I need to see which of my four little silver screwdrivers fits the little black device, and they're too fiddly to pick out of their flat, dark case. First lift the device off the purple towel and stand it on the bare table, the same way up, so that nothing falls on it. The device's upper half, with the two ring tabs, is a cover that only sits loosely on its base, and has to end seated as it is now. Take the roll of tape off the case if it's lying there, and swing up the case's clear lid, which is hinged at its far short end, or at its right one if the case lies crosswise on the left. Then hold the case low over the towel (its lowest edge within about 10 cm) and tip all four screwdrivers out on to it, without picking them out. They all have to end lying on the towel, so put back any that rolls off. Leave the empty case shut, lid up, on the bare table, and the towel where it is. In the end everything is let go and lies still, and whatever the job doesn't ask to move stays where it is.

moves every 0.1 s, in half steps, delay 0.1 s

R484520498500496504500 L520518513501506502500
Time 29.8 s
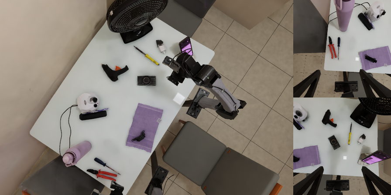C587 R532729300457586525549499587092 L448732143459589522548500588092

R470538498502490506500 L540534529505510504500
R456550498502486511500 L558544539507514507500
R445538495507482519500 L560532545510514515500
R439530494511480524500 L553524545512512519500
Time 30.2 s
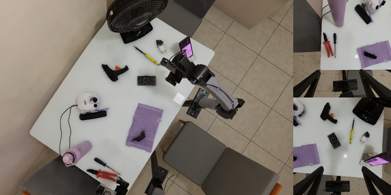C587 R529741300459589521546500589092 L457741148463589526555499584092

R436524493510478527500 L546528546511510517500
R436524496511478528500 L541534545511510514500
R434526497510478530500 L541536545511508514500
R433526496508478528500 L540534543513508516500
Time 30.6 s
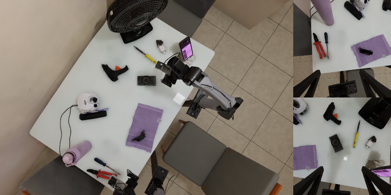C587 R523751299453586519539502592092 L467750155463587532563498578092

R433524496510476530500 L539534546514508517500
R433524496510476530500 L536534546515506516500
R435530495508476528500 L535536547514506515500
R435530495510476527500 L532536546514504515500
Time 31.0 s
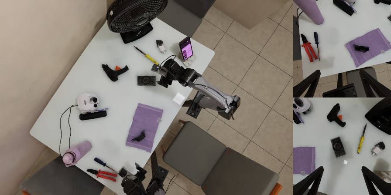C587 R518759298447583516533503595092 L475758161463585537570499571092

R433534496507476526500 L530538547517504515500
R433540496506476525500 L530538547517502515500
R436544496506476525500 L527538549519502514500
R439542494507476526500 L524538551519502514500
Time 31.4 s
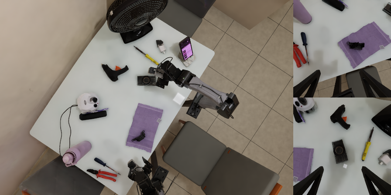C587 R512769298441579513525503597092 L484768167464583542576500565092

R439540494507476526500 L521538551520502513500
R442540495507474526500 L520540554523504514500
R445540495507474526500 L517540556523504514500
R449538495507476526500 L512536556522504512500
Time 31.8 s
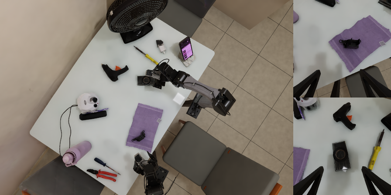C587 R507780297436576508517503599092 L491780173465581546581502559092

R456518495506480525500 L503516548521502510500
R463510498507482522500 L496512545521500510500
R467506497507484522500 L494512539520502509500
R472512497505484518500 L497518535517502508500
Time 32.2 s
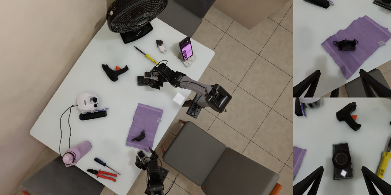C587 R503787297431572505510502599092 L492786178464577552583501556092

R477516494503484515500 L494514532514504507500
R480508494503486515500 L496506531514504507500
R481502496503488515500 L497500528513504506500
R484502494501488513500 L497500525512504507500
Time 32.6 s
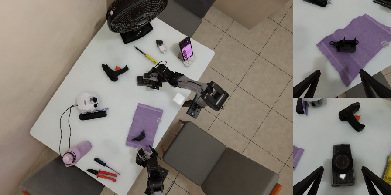C587 R501791296429570503505501600092 L492791180464576554583501555092

R485504495501490513500 L499502524510506505500
R488506496500490512500 L500502522509506506500
R489506498500490512500 L501504521509506506500
R487500499501492509500 L502498518508504505500
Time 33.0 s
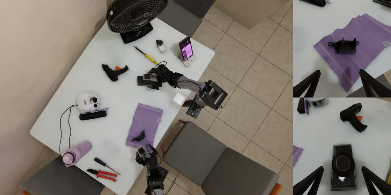C587 R501794296427568501503501600092 L492794182463575555584501554092

R489494498501492509500 L501494516508504505500
R491492497501494509500 L501490513507504503500
R491492497500494507500 L500490512507504503500
R492492495498494508500 L501492509505504504500
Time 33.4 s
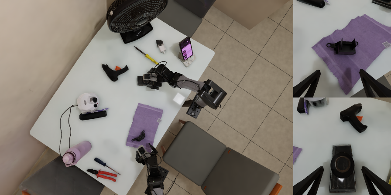C587 R500794296426568502502500600092 L492794183463574557584501554092

R492494495498494508500 L501492509504504502500
R495494496499494506500 L502494506
R496498498 L502496503
L502498503
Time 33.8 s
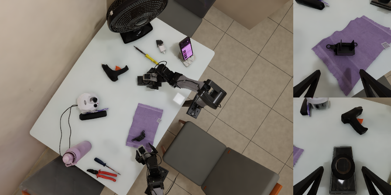C587 R499793296425566500500501600092 L492794183463573558585501553092

hold
hold
hold
hold
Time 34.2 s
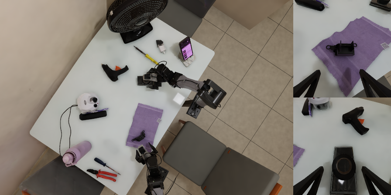C587 R499793296424565499499501600092 L492793184463572558585501552092

R491504504 L495514522
R484508505 L491524541
R480512506 L487528554503502501500
R480500506 L488516544
R479494509503502505500 L484496546513502501500
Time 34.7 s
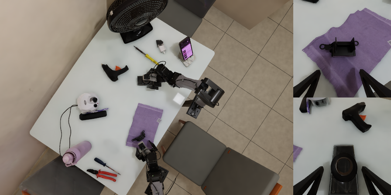C587 R499797296426567497499503600092 L492801187465576555586503550092

R480494510503502505500 L482490545514500503500
R482498509503502505500 L479502537508498502500
R485498507 L481502534506498501500
R487496506 L481496534508498502500
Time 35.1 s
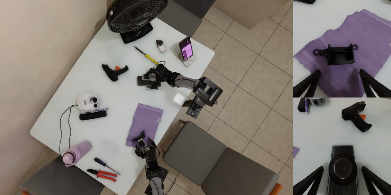C587 R498798296425566498499502600092 L491803191466574557587502549092

R489498505 L481494534508498502500
R491500504 L482492535508498502500
R491504501 L481492534507498500500
R491502501 L481490534507498500500
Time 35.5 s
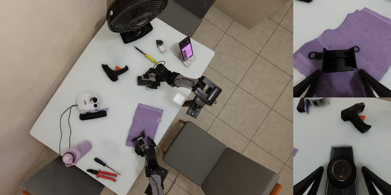C587 R498799297424565499499501600092 L490805193466574557587502549092

R493502500 L482484531508498502500
R494500499 L484482527508498502500
R494498499 L486482523506498501500
R494498499 L487484520506496501500
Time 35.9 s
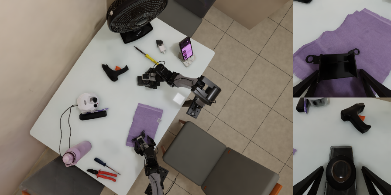C587 R497799297424565499499501600092 L490805194466574559587502549092

R496500498 L486486519
R496500498 L486486519
L488488515
L491492508
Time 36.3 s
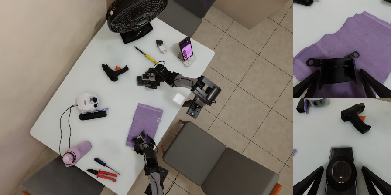C587 R497799297424565499499501600092 L489804196466573559587501549092

L497498502
hold
R500500504
R500500504
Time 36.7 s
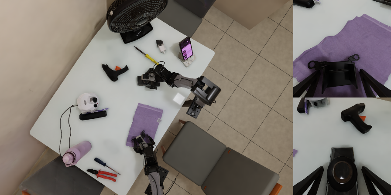C587 R497799297424565498500502600092 L488804197465572560587501550092

hold
hold
R499498503502500499495 L498500501500500500495
R498498501502500499495 L500500500500500500495
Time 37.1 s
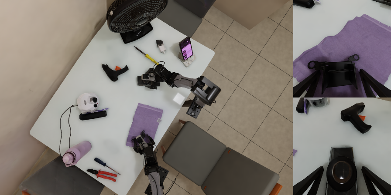C587 R497799297424565499500501600090 L488804197465572560587501550090

R498498501502500499493 L500500500500500500493
R498498501500500500493 L499500498500500500493
R498498501500500500493 L499500498500500500493
R498498501500500500493 L499500498500500500493
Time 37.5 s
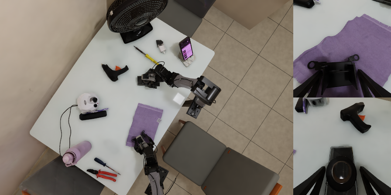C587 R497799297424565500500501600080 L488804197465572560587501550080

R498498501500500500493 L500500500500500500493
R500498500500500500493 L500500500500500500493
R502500499500500500493 L500500500500500500493
R502502499500500500493 L500500500500500500493
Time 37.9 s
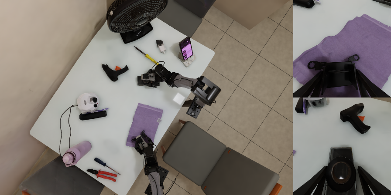C587 R496799297424565500500501600072 L488804197465572560587501550071

R502502499500500500493 L500500500500500500493
R502502499500500500493 L500500500500500500493
R502500499500500500493 L500500500500500500493
R502502499500500500495 L500500500500500500495
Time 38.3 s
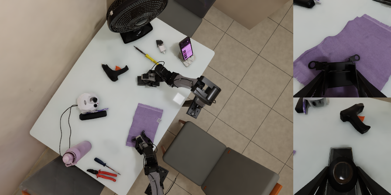C587 R496799297424565500500501600065 L488804197465572560587501550065

R501502497500500500495 L500500500500500500495
R502490499500500500506 L500486500500500500506
R502480499 L500472500
R505470490 L495444489
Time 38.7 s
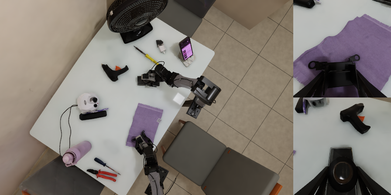C587 R496799297424565500500501600065 L488803196465573559587501550065

R510458482 L489420479
R510456479 L485416484
R515458471 L475438469
R522468464 L469468448
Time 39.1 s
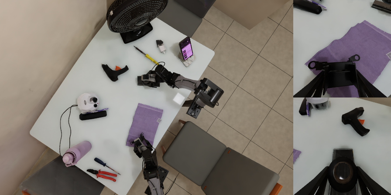C587 R497793295423564500500499600065 L485794193464572559585500552065

R529478460 L468484435
R537488450495502496500 L471494429498506501500
R539496446495502496500 L478504426497510499500
R539502446495502496500 L482508431497512499500
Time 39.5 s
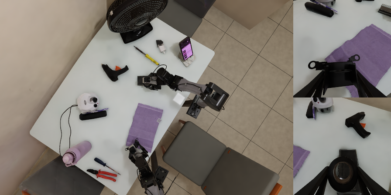C587 R500790289423564500499499600065 L476791182461572557583501556065

R537500447497502495500 L481504434499514498500
R539500449 L482502438502516499500
R536498453 L485500443503518501500
R537506455496506498500 L488502444504520500500
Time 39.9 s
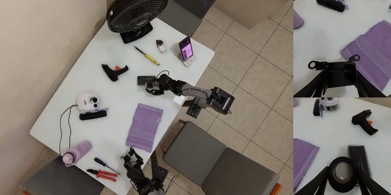C587 R503790281424565499498499600065 L469791170459573554581501559065

R537514455496506498500 L490500444504522500500
R535518458499506498500 L492500450504522500500
R528520465 L492506458506524501500
R518518476500506504500 L492508465508524502500
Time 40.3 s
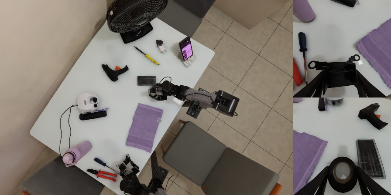C587 R509794273426567497497501600065 L463793157459575552579501561065

R512516482502506506500 L488508470508522502500
R503502493502506511500 L495496492510524505500
R496502500502506511500 L503500512512524507500
R493504507503506512500 L503502524514522507500
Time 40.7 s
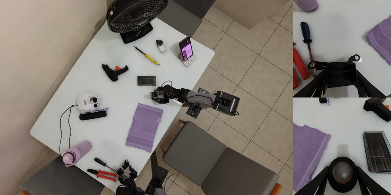C587 R512798269427569497498502600065 L461798149462577552580499559065

R494510506504504509500 L501508523514516507500
R497514502502502506500 L501512521514512507500
R495508503503502508500 L505512518513512506500
R492504503503502508500 L505510518513510506500
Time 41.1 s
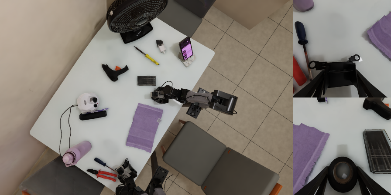C587 R512801269427568499499501600065 L460801149464576554583499556065

R497504502503502508500 L505508518512510507500
R497504502502502506500 L506508517512510507500
R498506501502502506500 L506508517513510506500
R498504501502502506500 L506504517512510504500
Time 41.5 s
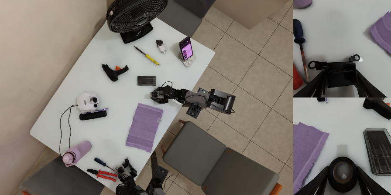C587 R511803269426567499499501600065 L459804150463575554583501556065

R499502503502502506500 L513504516511508502500
L517504515510508501500
L518504512509508499500
R504502500 L519504511508508497500
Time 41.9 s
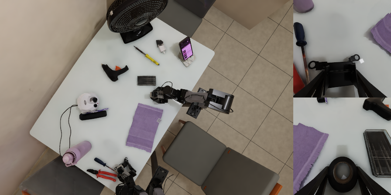C587 R511803269425566499499500600065 L459804150462574556583502555065

R506502501 L519504511508508497500
L519504511508506497500
L515502509505506497500
L510502505
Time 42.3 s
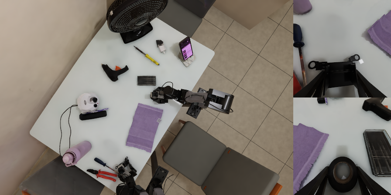C587 R511803269424565499499500600065 L460804151462572558585501553065

L509502503
L508502502
L507502500
L507502500
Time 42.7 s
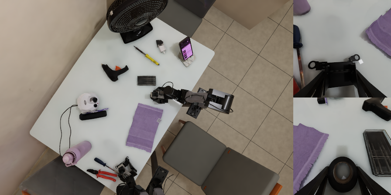C587 R511803269424565500500500600065 L460804152463572559585500552065

L504504500
L503502498
L503504498
L503502498
L503502498
L503502498
hold
R502500499499500498527 L502502499499498498527
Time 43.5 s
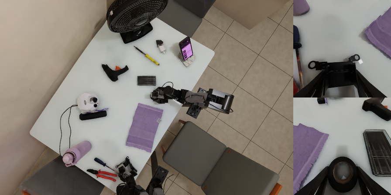C587 R511803269424565500500500600065 L460804152464571560586500552065

R502500499499500498527 L502502499499498498527
R500500500499500498517 L497500499500498500516
L493498500
L493496500
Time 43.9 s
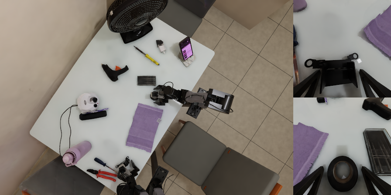C587 R511803269424565500500500600091 L462805152466573560586498552091

R497496499 L493496500
R497478499 L499490487
R496458500 L507482474
R492426510500500504500 L522460453
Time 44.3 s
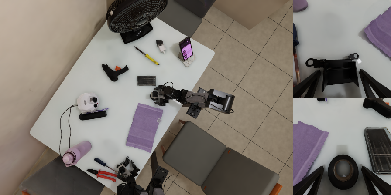C587 R512802269425566499500501600091 L461803150464572559584498554092

R487406520502500506500 L538446440
R488430544499498510500 L541434442499508498500
R491466563498498511500 L543430453500514496500
R495498555495492508500 L548448474502518492500
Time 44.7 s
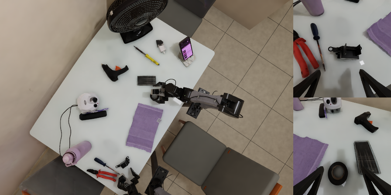C587 R510789275420560504504499600091 L462795139457571556581502558092

R486500552497486514500 L545444481503516491500
R470482560503482527500 L540436484505516492500
R461468561506484532500 L531436485504512495500
R456472561509484537500 L526432488504512495500
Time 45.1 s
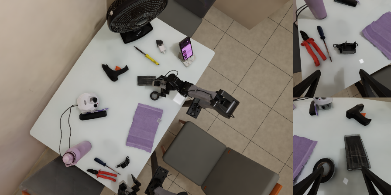C587 R513794286421561503508505600091 L464784133459571556582503557092

R455476555512482537500 L526438493506512491500
R459486555513484535500 L522438493506510491500
R463476538514484529500 L522458500506510491500
R465478523515484526500 L523480509508508490500
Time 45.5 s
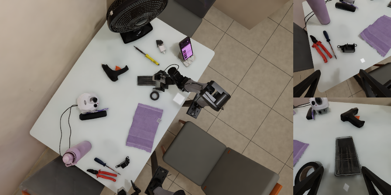C587 R511797294416555501506507600091 L464774129459572556584505555092

R470486512514486522500 L522494512508506490500
R477502508511488517500 L515494509506504494500
R481506507510490515500 L510494508507504496500
R484504505510492515500 L509492506505504497500
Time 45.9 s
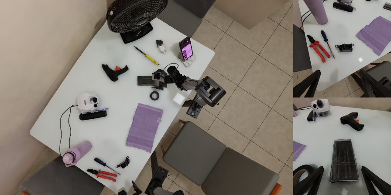C587 R508799296413550501503505600091 L466773130462572558585501553092

R488504503509492513500 L506494506505502497500
R491506501508492512500 L505494504
R494510499505492508500 L502498503
R495514496505492508500
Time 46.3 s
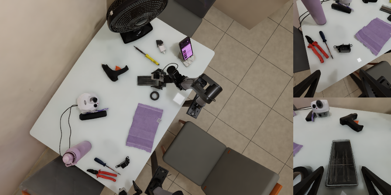C587 R507800297412548501503503600091 L467773130464571560585499552092

R497508495504492507500
R498504494504492507500
R498498494504492507500
R498498494504492507500
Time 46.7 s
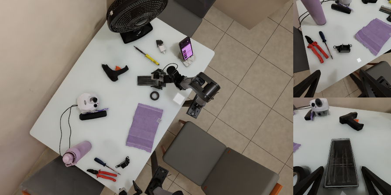C587 R507802297412548502503503600091 L467773130464571560585499552092

R497500492503492508500
R497500492503492508500
R498500494503492505500
R500498496502494503500
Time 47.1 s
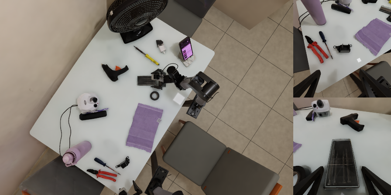C587 R507802297411546500502502600091 L467773130464571560585499552092

hold
hold
hold
hold
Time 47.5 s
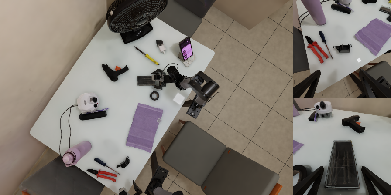C587 R506801296410544499499501600091 L467773130464571560585499552092

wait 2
R500506500499502498495
R500508500499502498495
R500506500500502500493
R498502501500502500494
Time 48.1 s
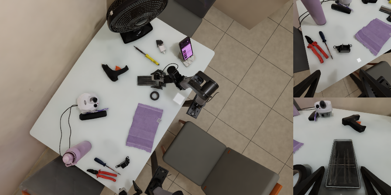C587 R506802296411545498499501600086 L467773130464571560585499552092

hold
hold
hold
hold
R498500501500502500495
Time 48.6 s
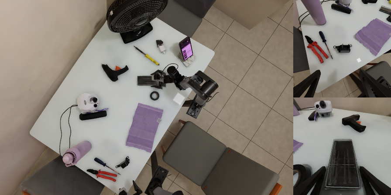C587 R506802296411545499499501600082 L467773130464571560585499552092

R499500503500502500495
R501502502499502498493
R502502503499502498493
R501502502499502498493
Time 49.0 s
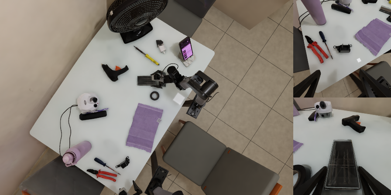C587 R506802296410544499499501600074 L467773130464571560585499552092

R501502502499502498493
R501502502499502498493
R501502502499500498493
R501502502499500498495
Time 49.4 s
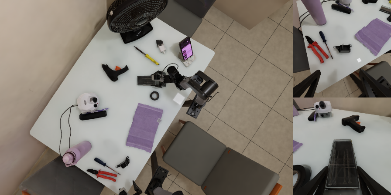C587 R506802296410544499499501600068 L467773130464571560585499552092

R500502500499500498495
R499494498499500491506
R500488500499500484500
R501478502500502474500
